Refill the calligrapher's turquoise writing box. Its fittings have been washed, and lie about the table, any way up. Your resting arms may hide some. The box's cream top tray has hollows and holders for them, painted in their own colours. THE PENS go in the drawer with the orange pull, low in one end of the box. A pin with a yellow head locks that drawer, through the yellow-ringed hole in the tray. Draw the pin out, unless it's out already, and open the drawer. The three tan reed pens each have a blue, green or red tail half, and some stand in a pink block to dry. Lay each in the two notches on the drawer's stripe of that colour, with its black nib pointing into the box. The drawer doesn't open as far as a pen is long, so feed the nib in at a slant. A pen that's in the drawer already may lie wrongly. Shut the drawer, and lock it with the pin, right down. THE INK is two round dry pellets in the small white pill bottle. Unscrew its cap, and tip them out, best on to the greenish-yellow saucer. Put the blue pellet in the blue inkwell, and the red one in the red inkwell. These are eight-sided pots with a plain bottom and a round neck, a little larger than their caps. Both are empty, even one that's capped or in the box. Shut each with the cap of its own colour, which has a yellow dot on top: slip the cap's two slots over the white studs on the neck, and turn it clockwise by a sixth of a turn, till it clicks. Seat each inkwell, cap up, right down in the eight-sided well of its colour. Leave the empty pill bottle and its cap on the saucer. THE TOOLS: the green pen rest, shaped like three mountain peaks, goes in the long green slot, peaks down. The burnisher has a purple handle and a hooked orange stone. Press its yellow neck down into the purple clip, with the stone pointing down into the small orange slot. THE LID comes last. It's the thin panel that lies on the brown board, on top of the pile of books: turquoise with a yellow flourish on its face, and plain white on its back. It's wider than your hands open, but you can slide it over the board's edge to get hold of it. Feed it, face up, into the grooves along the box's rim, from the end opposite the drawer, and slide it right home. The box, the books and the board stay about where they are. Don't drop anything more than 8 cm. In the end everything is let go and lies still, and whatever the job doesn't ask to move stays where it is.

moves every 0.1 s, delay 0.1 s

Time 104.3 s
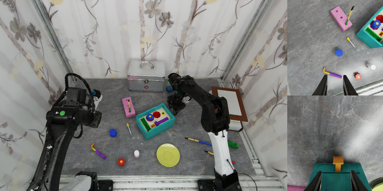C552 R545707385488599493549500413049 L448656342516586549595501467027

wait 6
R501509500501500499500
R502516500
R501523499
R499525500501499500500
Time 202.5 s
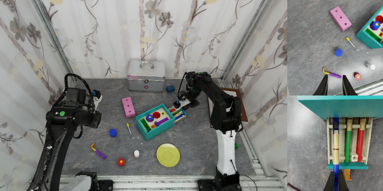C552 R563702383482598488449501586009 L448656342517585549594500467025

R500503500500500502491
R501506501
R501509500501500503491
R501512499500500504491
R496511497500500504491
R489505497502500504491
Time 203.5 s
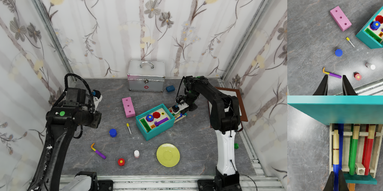C552 R559708380481597485447503585009 L448656342517585549594500467025

R489499498501503506491
R489500498500503507491
R488501497500502507491
R488501497499502507491
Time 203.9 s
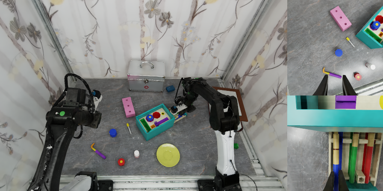C552 R557710379477596483448502585009 L448656342517585549594500467025

R487501496499502507491
R486501495499502507491
R485502494498502508491
R485501494498502508491
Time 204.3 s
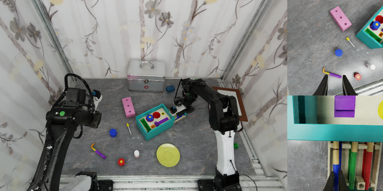C552 R555711378474595482447501585009 L448656342517585549594500467025

R484501494497502509491
R485502494497502509491
R487502495497502508491
R490503497497503508491
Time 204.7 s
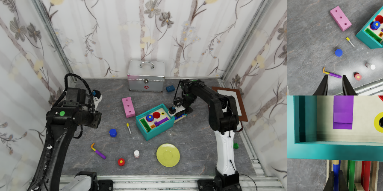C552 R552711377469593481447500585009 L448656342517585549594500467025

R493504500496503510491
R493505500495503511491
R494506500495502512491
R496505501495502511491
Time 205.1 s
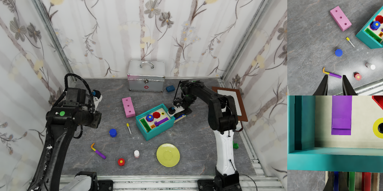C552 R551713376463590477448501585009 L448656342517585549594500467025

R498503501496502511491
R498501500497501508491
R497499500498501507491
R497498500498501505491
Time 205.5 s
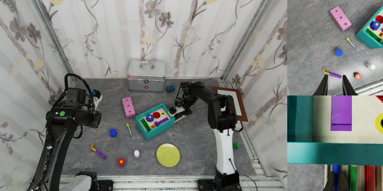C552 R551715376460588475448500585009 L448656342517585549594500467025

R497498500498501505491
R497498500498501505491
R497498500499501505491
R497498500499501504491
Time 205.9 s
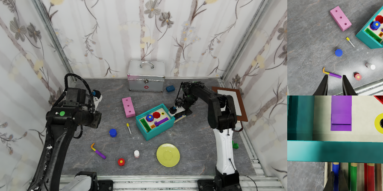C552 R551714376458587475448500585009 L448656342517585549594500467025

R498499500
hold
hold
hold
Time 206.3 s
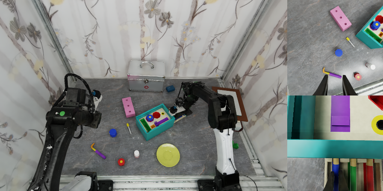C552 R550714376456586474448499586009 L448656342517585549594500467025

hold
hold
R499500501500500500514
R500501501500500500507
R500501501500500500505
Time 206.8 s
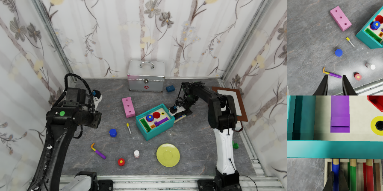C552 R550714376455585474449499586019 L448656342517585549594500467025

hold
hold
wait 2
R504497501
R505494502
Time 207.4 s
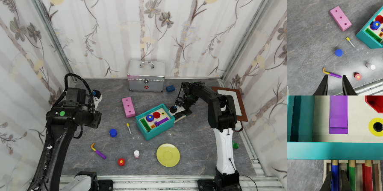C552 R550713376455585474449498586016 L448656342517585549594500467025

R510484505
R515476505499501498500
R519471505496506496533
R520470502493510494533
